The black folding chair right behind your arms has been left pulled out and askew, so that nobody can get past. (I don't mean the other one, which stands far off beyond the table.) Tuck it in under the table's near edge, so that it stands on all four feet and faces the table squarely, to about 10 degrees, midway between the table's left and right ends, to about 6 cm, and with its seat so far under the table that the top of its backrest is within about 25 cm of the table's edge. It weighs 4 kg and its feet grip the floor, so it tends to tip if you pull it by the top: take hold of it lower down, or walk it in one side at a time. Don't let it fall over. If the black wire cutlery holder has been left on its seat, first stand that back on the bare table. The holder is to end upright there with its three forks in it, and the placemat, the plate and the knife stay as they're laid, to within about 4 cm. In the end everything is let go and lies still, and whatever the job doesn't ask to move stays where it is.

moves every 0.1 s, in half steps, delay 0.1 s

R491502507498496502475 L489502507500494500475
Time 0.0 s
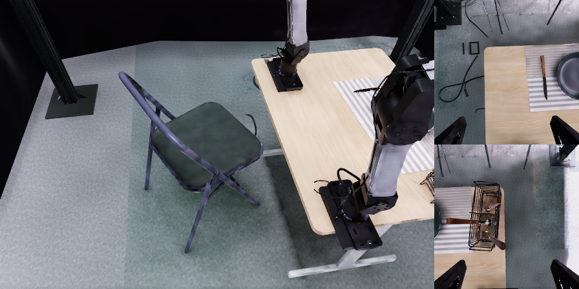C551 R660614342548587506515499401095 L637610513550586507512501401095

R484506512496492501475 L478506511500488502475
R469510524494486503487 L457510523499478504487
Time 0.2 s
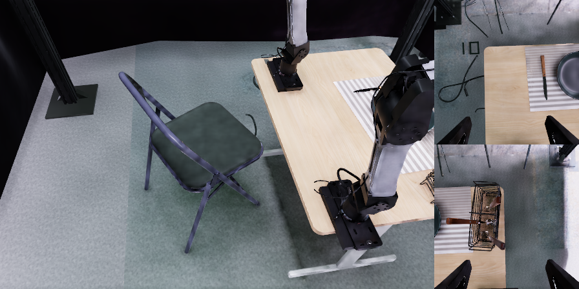C551 R660614342548588506515498401077 L637610513550586507512501401077

R455514535492480503500 L442510531499468504500
R446512541492474503500 L427516537499460504500
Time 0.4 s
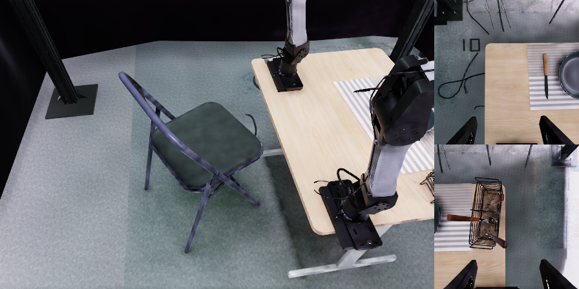C551 R659615343547588506517498402071 L636611514549587508515501401071

R440514543491472505500 L420522538499458508500
R438518542491470505500 L418528540497454510500
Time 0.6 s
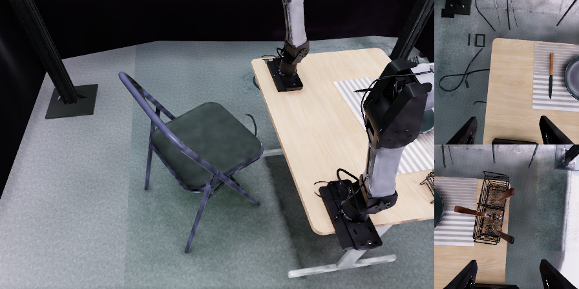C551 R655616348547588508525495403071 L629613518547587514526501404071

R436522542491470507500 L420530540498454512500
R434522540493470507500 L418534538498454512500
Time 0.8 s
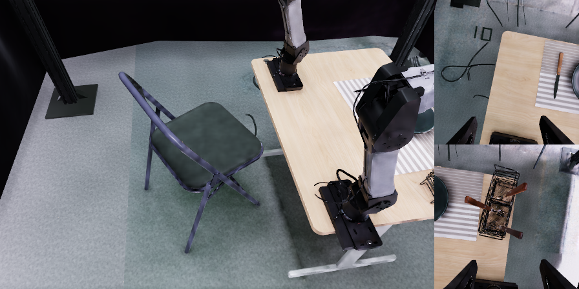C551 R650618352545589510533494406071 L624615521543588519537502407071

R434522540493470505500 L419534536498454514500
R435524538495470505500 L417534534498452514500
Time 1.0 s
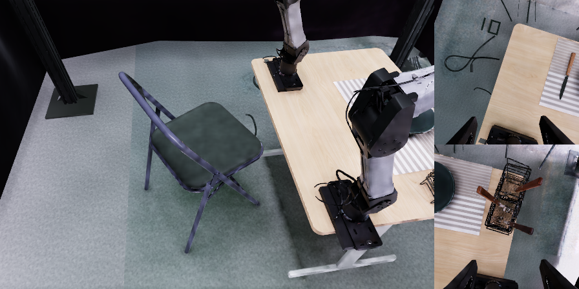C551 R646619355544589513541493409071 L618618524538590523548503412071

R435524538495470505500 L419534532498452516500
R435522536497470506500 L417536532498452516500
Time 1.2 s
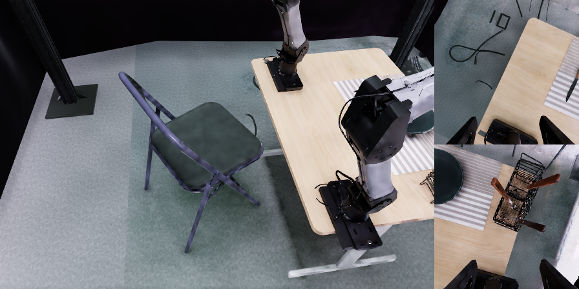C551 R642620358543589515547492412071 L614619527534590526556504417071

R437524536497470506500 L416536529498452518500
R435526536499470508500 L414536527498452518500
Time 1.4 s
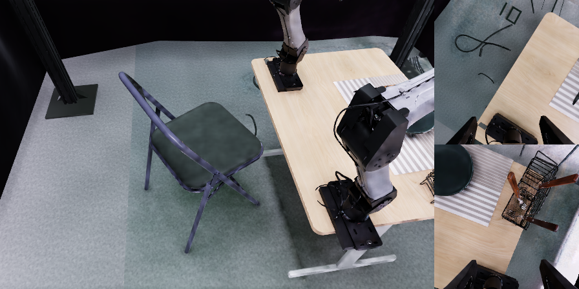C551 R637622362541589519556492418071 L607623530525592530568506427071

R435526534499470508500 L414536525497452520500
R433526532501470508500 L412536523497452520500
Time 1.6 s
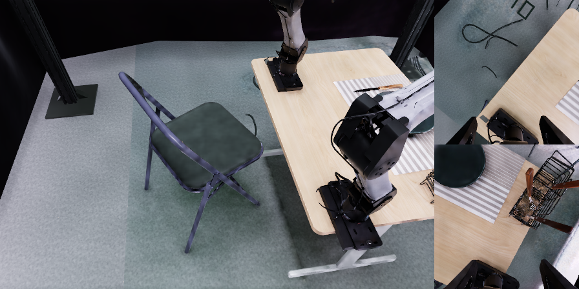C551 R633623365539590522562492422071 L603625532519593532574508433071

R434526530501472506500 L413536521497452522500
R432526530503472506500 L411534517497452522500
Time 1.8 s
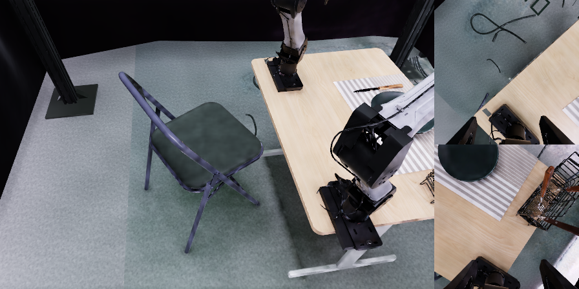C551 R627625368535590526571493430071 L595629535508594533583512445071

R432526530503472508500 L409532515497452524500
R436526528503472508500 L408530512497452524500
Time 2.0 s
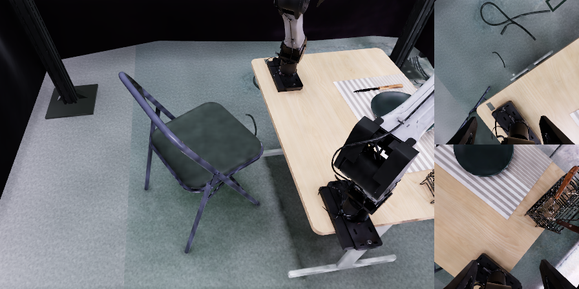C551 R622627371531590530578494438071 L589633537499595532588515456071

R436526526505472509500 L408530510495452524500
R436526526505472507500 L408528508495452524500
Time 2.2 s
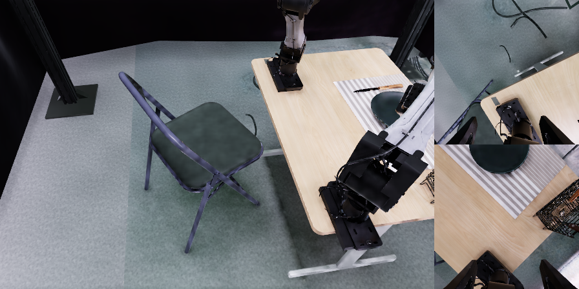C551 R618628373529590533582495443071 L584635538492595530592519464071

R436526528507470509500 L410528509495452524500
R436524530509470509500 L411528505493452525500
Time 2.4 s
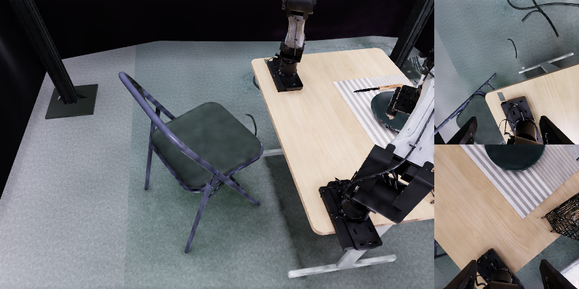C551 R611631375523590537589497454071 L576638539482595526595524479071

R438522528509470509500 L411526503493452525500
R436520528509468509500 L409524500493452525500
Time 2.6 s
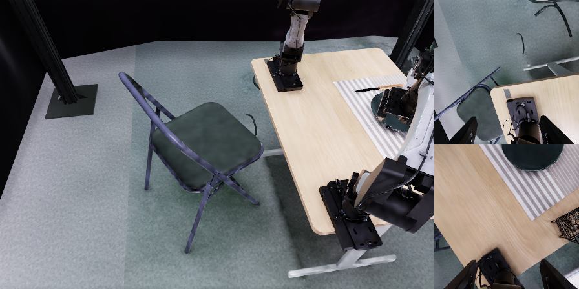C551 R606633377518590540593498463071 L570641540474594521595529490071

R434520528509468509500 L408522496493452525500
R434520528509468509500 L408520492493452525500
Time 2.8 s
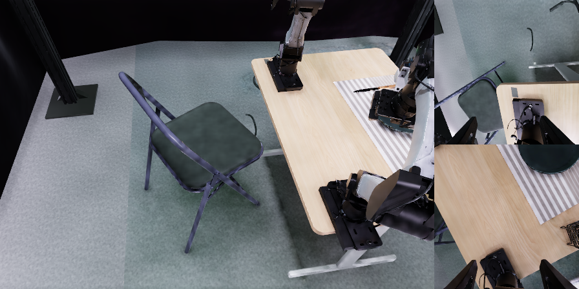C551 R601635379512590543596500473071 L563643541467593514594534501071

R432520526509470511500 L408520490490452527500
R432520526509470511500 L407520486490452527500
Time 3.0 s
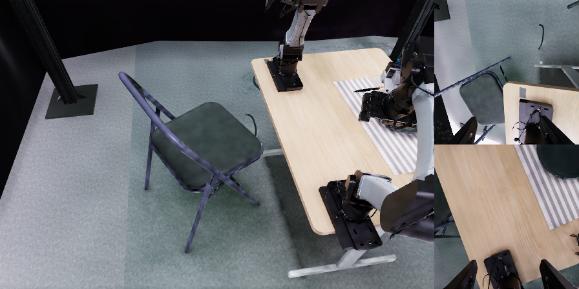C551 R596637381506589545599502483071 L556645541460592508591538512071

R432518524511470511500 L406520482488452527500
R430518523511470511500 L406518478490454527500
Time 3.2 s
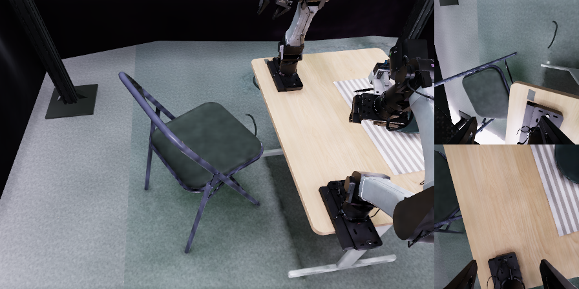C551 R591639382500589546600504493071 L550647540455589500587544522071

R430516523511470509500 L406514476490454527500
R428514523509470509500 L409514474490454527500
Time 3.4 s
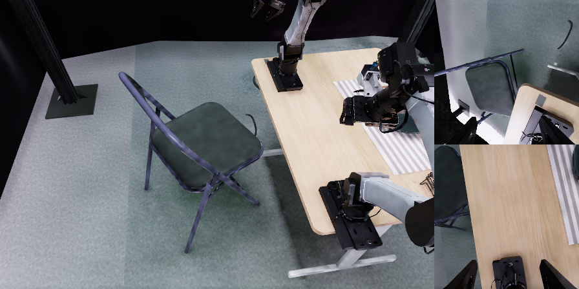C551 R586641384494588547600506503071 L543650539451587492581549532071

R431514521511470509500 L409514472488454529500
R431514521509472509500 L409516470488454529500
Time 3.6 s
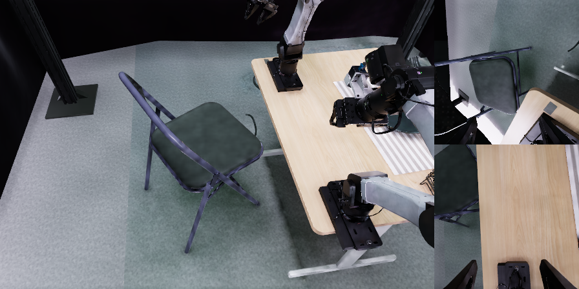C551 R580642385487587548599507513071 L536651538448584483574553540071

R431516519509472507500 L410514466488456529500
R427514519509472507500 L410512464490456529500
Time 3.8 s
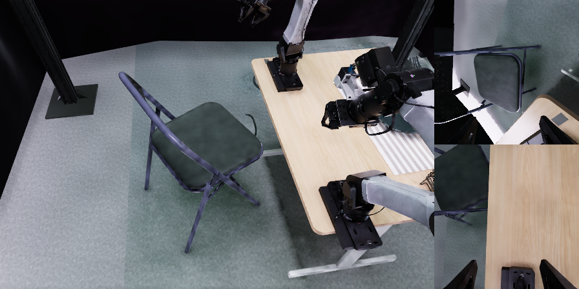C551 R575644386482586548597508522071 L529654537447581474566559547071

R429514519511472505500 L412512462492458529500
R431514517511474505500 L412512462492458531500
